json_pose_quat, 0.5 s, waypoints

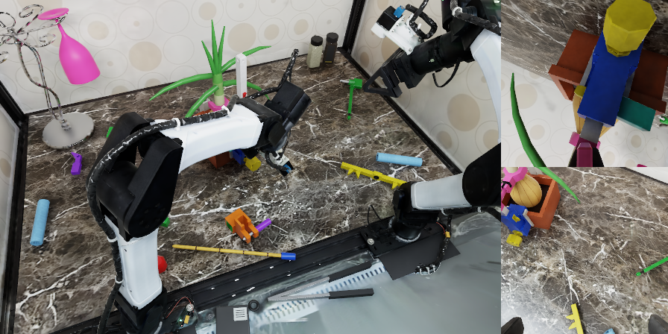R 238 -299 287, 60 36 -71, 51 -86 0, 94. L 299 -23 154, 75 -2 -66, -28 90 -34, 8. Camera -237 166 730, 59 -21 -78, -34 -94 0
{"right": {"position": [0.238, -0.299, 0.287], "rotation": [0.102, -0.893, -0.244, -0.364], "gripper": 0.094}, "left": {"position": [0.299, -0.023, 0.154], "rotation": [0.397, -0.202, 0.890, -0.100], "gripper": 0.008}}

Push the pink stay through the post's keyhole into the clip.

{"right": {"gripper": 0.095}, "left": {"position": [0.302, -0.022, 0.154], "rotation": [0.410, -0.264, 0.830, -0.271], "gripper": 0.000}}
